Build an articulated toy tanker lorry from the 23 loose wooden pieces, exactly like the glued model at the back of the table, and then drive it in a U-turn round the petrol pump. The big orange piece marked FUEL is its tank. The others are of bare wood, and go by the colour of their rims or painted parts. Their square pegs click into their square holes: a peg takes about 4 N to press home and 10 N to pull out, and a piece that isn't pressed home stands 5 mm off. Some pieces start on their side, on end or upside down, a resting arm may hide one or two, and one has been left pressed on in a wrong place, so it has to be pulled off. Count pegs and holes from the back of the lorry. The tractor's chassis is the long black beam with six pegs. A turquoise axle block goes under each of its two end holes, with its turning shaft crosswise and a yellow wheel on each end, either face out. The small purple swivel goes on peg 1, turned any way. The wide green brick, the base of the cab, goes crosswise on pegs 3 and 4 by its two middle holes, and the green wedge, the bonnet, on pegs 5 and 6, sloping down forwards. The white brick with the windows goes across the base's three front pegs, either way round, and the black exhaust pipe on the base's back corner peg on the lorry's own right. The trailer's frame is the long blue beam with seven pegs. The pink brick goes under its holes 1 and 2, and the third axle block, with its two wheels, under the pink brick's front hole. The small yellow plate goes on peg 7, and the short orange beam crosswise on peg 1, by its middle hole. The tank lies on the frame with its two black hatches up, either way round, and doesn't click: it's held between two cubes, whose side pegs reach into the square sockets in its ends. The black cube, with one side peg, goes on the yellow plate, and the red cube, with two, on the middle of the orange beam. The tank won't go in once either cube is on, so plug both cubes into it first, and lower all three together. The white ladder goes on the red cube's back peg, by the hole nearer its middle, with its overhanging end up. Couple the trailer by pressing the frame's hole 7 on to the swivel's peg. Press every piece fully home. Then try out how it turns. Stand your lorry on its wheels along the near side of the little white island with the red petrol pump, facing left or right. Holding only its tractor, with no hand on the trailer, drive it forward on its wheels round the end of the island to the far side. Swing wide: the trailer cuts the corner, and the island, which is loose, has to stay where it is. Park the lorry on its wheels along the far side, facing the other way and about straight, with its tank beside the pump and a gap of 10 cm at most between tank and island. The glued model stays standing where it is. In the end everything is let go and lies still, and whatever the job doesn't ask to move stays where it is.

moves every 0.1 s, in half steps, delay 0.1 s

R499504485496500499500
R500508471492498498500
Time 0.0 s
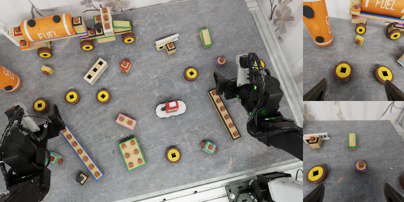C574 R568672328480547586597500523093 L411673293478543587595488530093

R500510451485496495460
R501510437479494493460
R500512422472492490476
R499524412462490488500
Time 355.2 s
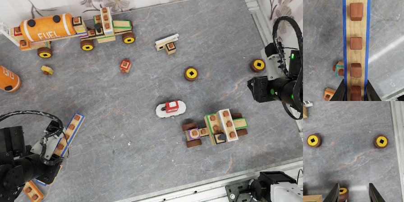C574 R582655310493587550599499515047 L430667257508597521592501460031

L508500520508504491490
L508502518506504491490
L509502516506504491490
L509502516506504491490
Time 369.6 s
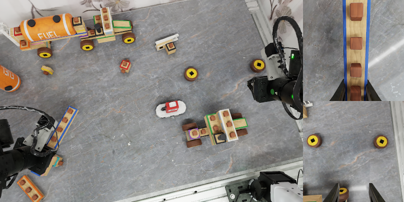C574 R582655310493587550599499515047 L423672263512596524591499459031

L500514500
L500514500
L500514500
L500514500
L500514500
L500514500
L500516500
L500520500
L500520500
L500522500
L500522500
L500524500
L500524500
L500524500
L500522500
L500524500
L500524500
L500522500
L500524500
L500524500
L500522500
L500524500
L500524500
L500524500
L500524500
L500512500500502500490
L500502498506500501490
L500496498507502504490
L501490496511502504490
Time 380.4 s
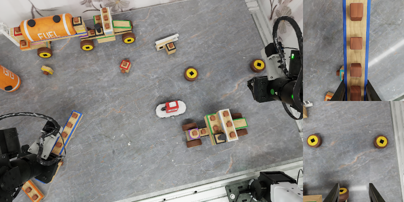C574 R582655310493587550599499515047 L428668258510596525592501461031

L481504522507504497490
L482500525507504497490
L482500525509504498490
L482500525509502498490
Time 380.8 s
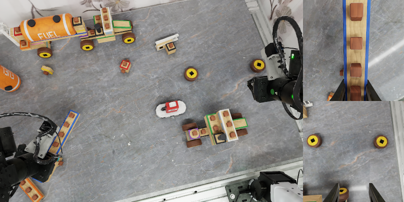C574 R582655310493587550599499515047 L426669259510596525592501460031

L485500521507502497490
L492498519507502497490
L494498517505504495490
L496498518507502495490
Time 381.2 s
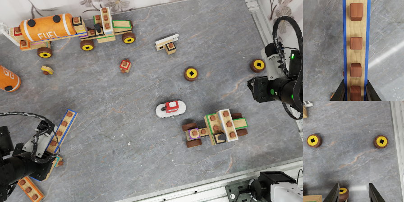C574 R582655310493587550599499515047 L424669259510596526592502460031

L496498518505502495490
L498498518505502497490
L497498514
L498496510
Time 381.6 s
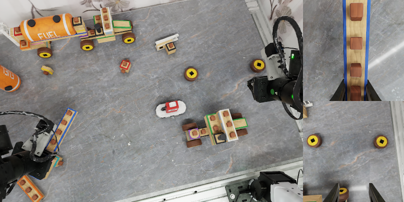C574 R582655310493587550599499515047 L424669261511596527592501460031

L499498504
hold
hold
hold
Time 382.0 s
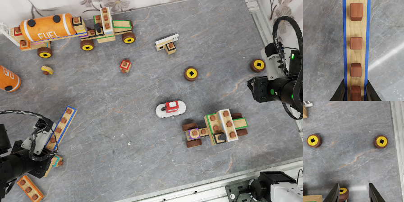C574 R582655310493587550599499515047 L424669262511595529591501459031

hold
L500504498
L498508498
L498512498
L498514498
L501514496
L502514492
L502512490
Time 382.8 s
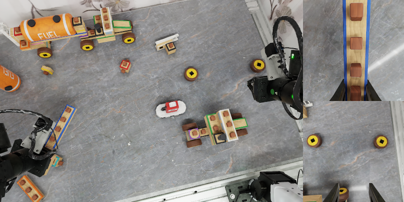C574 R582655310493587550599499515047 L423669263511595530591502460031

L503512488
L503512488
L502512490
L502508492
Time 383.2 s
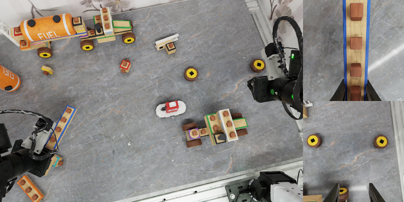C574 R582655310493587550599499515047 L423670262511595529591502460031

L501504496
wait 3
L502502500
L503504503498502500490
L503504503
L503506505
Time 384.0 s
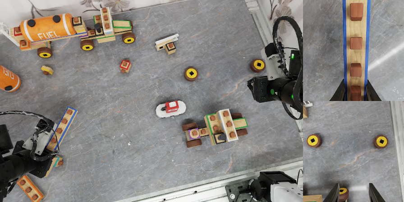C574 R582655310493587550599499515047 L424671262512595528591501460031

L503504505496502499490
L503506505
L501506504496502499490
L501504506496502499490
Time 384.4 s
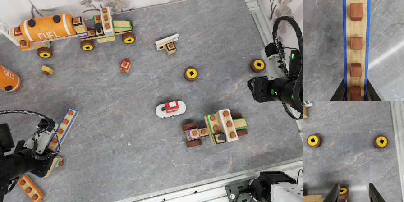C574 R582655310493587550599499515047 L424673261512596526591499460031

L501502506
L503500507
L503498505
L503496505
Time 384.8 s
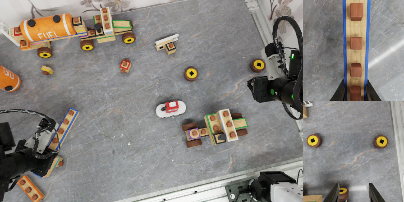C574 R582655310493587550599499515047 L424673262513596525591498459031

L501496504
L501496504
L501496504
L501496504
L501498504
L499498504
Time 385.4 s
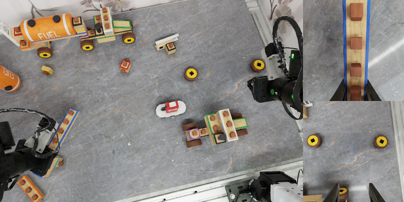C574 R582655310493587550599499515047 L423673262513596524591498459031

L499498504
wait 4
L501510494498500500490
L503520486492500498490
L504528480490500498490
L506536473486500497490
L507538469486500497490
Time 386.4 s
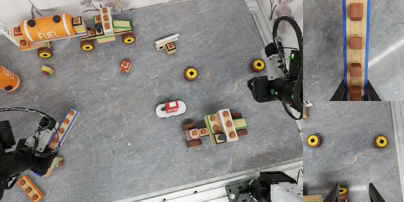C574 R582655310493587550599499515047 L423674262513596523591497459031

L508540465484498497490
L508538463484498497490
L508538463484498497490
L506530471488498497490
L505520478492498498490
L504516482494498499490
L503510488496498499490
L503510488
L503510488
L503510488
L503510488
L503510488
L503510488
L503510488
L503510488
L503510488
L503510488
L503510488
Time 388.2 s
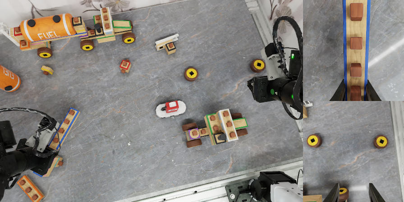C574 R582655310493587550599499515047 L423674262513596523591497459031

L503510488
L503510488
L502500492
L501492494498500500490
L501482496
L500474500
L500474500
L498474502
L497478505
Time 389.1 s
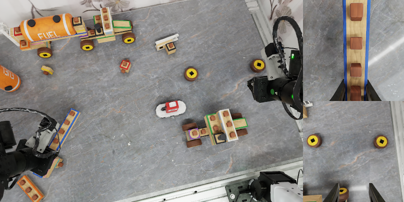C574 R582655310493587550599499515047 L424674261514597522591497459031

L497480505
L497480505
L496480507
L497482505
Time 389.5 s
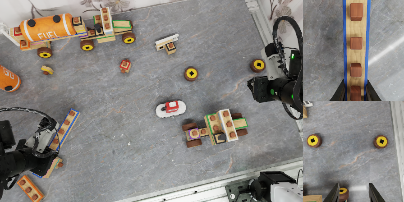C574 R582655310493587550599499515047 L424673261514597522591496459031

L497488503
L498494500
L498498498
L498498500
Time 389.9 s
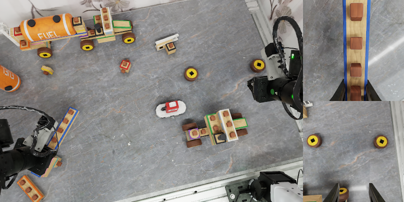C574 R582655310493587550599499515047 L424671262514597522591496459031

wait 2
R489508506
R475514511
R457526521
R436538529498502502500
R429546534498506502525
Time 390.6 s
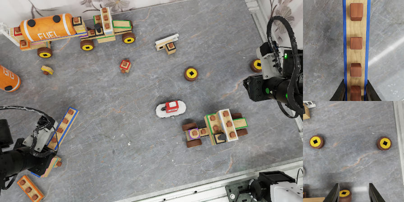C574 R578657312492587550599499517047 L424671262513597522591497459031

R429546536498508500525
R437538536500510500513
R436532539504510501500
R433524545506510501500
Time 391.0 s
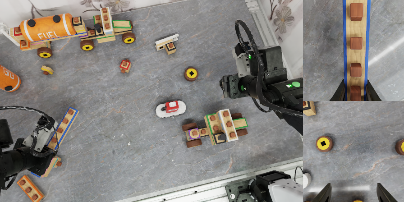C574 R566665315492589545598500517071 L424671262513597522591497459031

R428518548508510502500
R424516551510510502500
R422520549510510502500
R436516541508510502500
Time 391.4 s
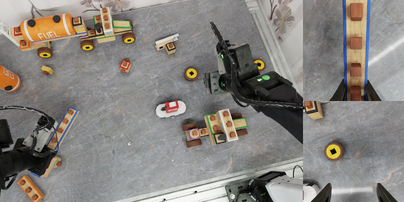C574 R554670320493589546599500516071 L424671262513597522591497459031

R442518541508508502500
R451516537508508502500
R454516535508508500500
R468512526506506499500
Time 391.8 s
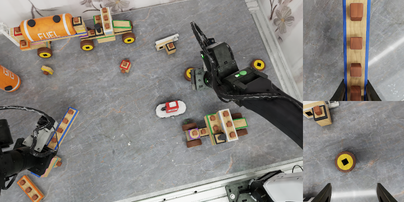C574 R546674324493588547599500514071 L424671262513597522591497459031

R477512524506504499500
R485514523506504499500
R483518521506504499500
R484520519
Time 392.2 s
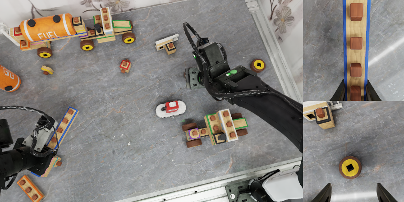C574 R543677326494588548599500513071 L423671262513597522591497459031

R484514517
R488514516
R491516514
R491518514
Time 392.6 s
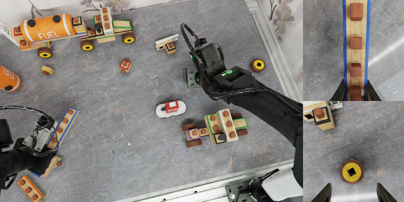C574 R541679328494587549599500513071 L423671262513597522591497459031

R493518513
R494514509
R494510507
R497508505
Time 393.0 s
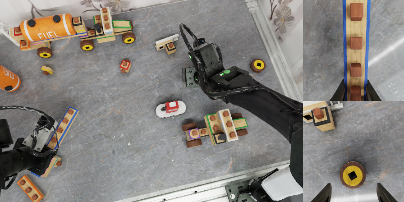C574 R541681329494587549599500513071 L423671262513597522591497459031

R497508505
R497510503
R497510503
R497508503
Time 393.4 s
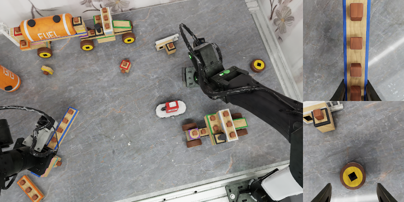C574 R541681329494587550599500512071 L423671262513597522591497459031

R498504502
hold
R498496502
hold
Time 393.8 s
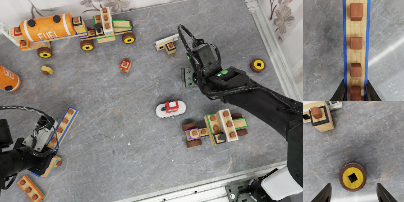C574 R541682329495587550599499512071 L423671262513597522591497459031

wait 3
R499512506
R498522508
R498524510
R500524508
R500520508
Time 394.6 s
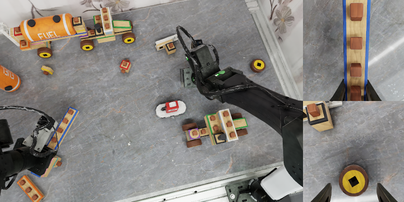C574 R540685330495587550599499512071 L424671262513597522591497459031

R502520509
R503522507
R505524505
R507524506
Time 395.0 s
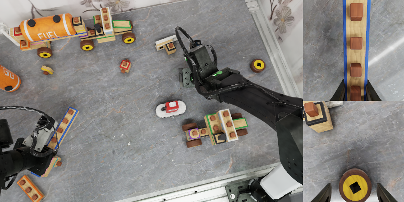C574 R539687331495586550599499512071 L424671262513597522591497459031

R507522504
R508516500
R509512498
R511510498
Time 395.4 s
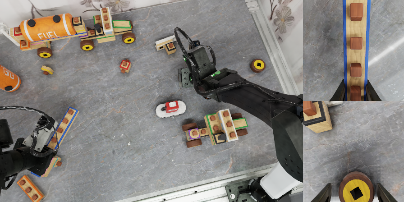C574 R539689332495586551599499512071 L424671262513597522591497459031

R511510496
R511512496
R508512493
R506512493
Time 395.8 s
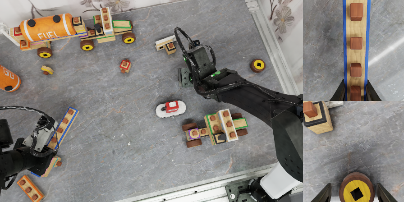C574 R539689332494586551599500512071 L424671262513597522591497459031

R506510493
R503506497
hold
hold
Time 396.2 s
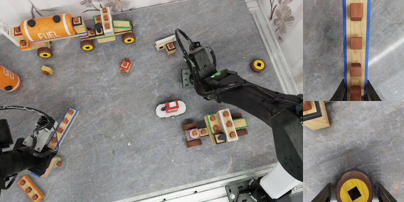C574 R540690331495586550599499512071 L424671262513597522591497459031

R498500500500500502460
R498500500500500502460
R500500500500500502460
R500500500500500500460
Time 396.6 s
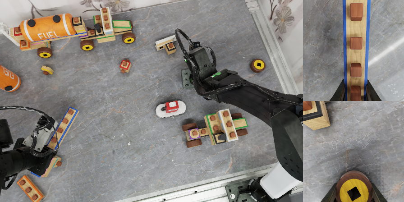C574 R540690331495587550599499512051 L424671262513597522591497459031

R500498500500500500460
R500498500500500500460
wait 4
L502484500502498498490
L504468501504498499490
L520458510510492492490
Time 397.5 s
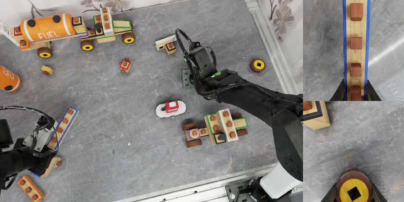C574 R540690331494587550599499512051 L424671262513596523591497459031

L538450523516486485490
L558452535522478476490
L574456545525474469490
L577464549527470461490
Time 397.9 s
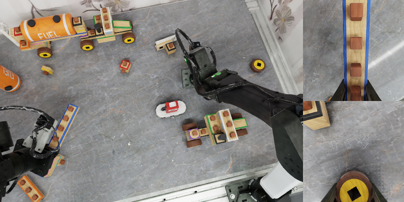C574 R540690331494587550599499512051 L428665263516594530593496463031

L577476549526470454490
L573480549525470450490
L573476552525474448490
L572470556526476446490
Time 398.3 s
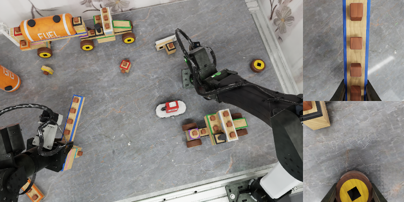C574 R540690331494587550599499512051 L439664267527587542595482475031

L571466558526480446490
L572464556524484444490
L570462556523488441490
L570460554521492439490
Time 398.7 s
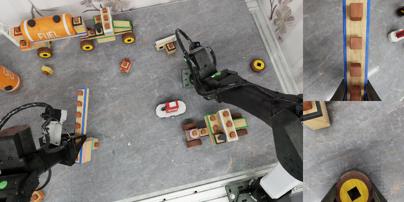C574 R540690331494587550599499512051 L449663272541575551591462482031

L570458554519494439490
L571460552515500438490
L571460550511504439490
L569458550509508439490
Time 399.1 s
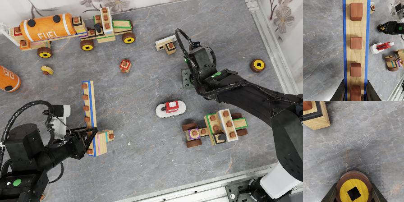C574 R540690331494587550599499512051 L458662277556560557579440485031

L572456546509512440490
R500482500 L571454542507516440490
R500466500 L571454540504520442490
R499436496500496500490 L570452537502524445490
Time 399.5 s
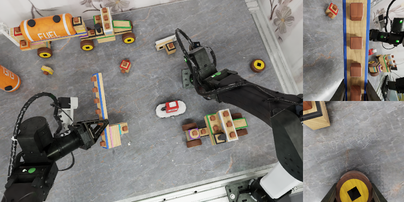C574 R540690331495587549599499512051 L467661283572544554560421485031

R497408495502492500490 L569452533501526449490
R494410501505492503490 L553450528504522460490
R491406496505490503490 L547442530508522465490
R493412484502488500490 L544442532509522469490
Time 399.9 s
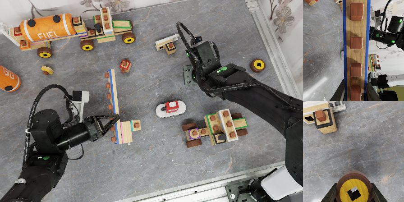C574 R539680330493587549599499515051 L475661286584531545540409487031

R493408476500484500490 L549450531505526468490
R493424484502488500490 L538460523505520477490
R490420479504484501490 L537464518503522478490
R489420473502482500490 L539462519503524478490
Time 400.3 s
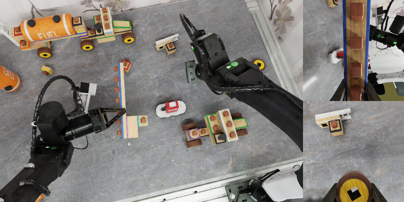C574 R539669329491587549598499520051 L480658289590521538528405487031

R485408466502478500490 L546464524501526476490
R483418474503482503490 L537470518502522480490
R479416467503480503490 L539470517500524482490
R478422458502478500490 L541466519497526483490
